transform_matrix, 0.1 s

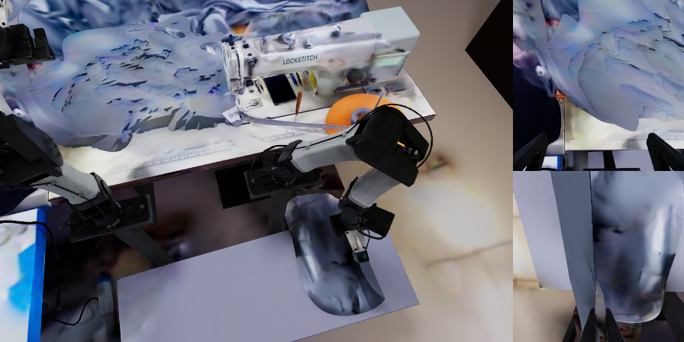R -165 -411 179, -8 -14 -99, 5 99 -14, 9. L 277 286 643, 49 -1 -87, -1 -100 0, 95. Camera -378 -63 1145, 45 -12 -88, -25 -97 0
right matrix: -0.995 0.054 -0.082 -0.165 0.065 0.988 -0.140 -0.411 0.074 -0.145 -0.987 0.179; gripper: 0.009
left matrix: 0.870 -0.010 0.493 0.277 -0.008 -1.000 -0.006 0.286 0.493 0.001 -0.870 0.643; gripper: 0.095

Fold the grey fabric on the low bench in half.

right matrix: -0.984 -0.039 -0.171 -0.174 -0.005 0.981 -0.196 -0.382 0.175 -0.192 -0.966 0.151; gripper: 0.000
